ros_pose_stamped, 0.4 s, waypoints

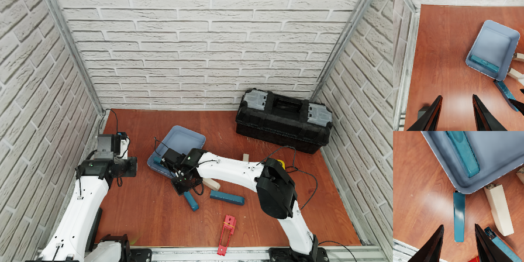R 246 93 79, 18 12 -98, 54 -84 -1, 52. L 277 302 189, 57 -1 -82, -1 -100 0, 52. Camera -137 61 877, 64 -2 -77, -1 -100 1
right_pose: {position: {x: 0.2461, y: 0.0931, z: 0.0792}, orientation: {x: -0.954, y: -0.279, z: -0.102, w: 0.033}}
right_gripper: {position: 0.0525}
left_pose: {position: {x: 0.2775, y: 0.3017, z: 0.1889}, orientation: {x: 0.955, y: -0.004, z: 0.298, w: 0.002}}
left_gripper: {position: 0.0523}

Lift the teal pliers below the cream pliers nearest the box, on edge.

right_pose: {position: {x: 0.2469, y: 0.0956, z: 0.0274}, orientation: {x: -0.956, y: -0.270, z: -0.108, w: 0.035}}
right_gripper: {position: 0.0533}
left_gripper: {position: 0.0525}
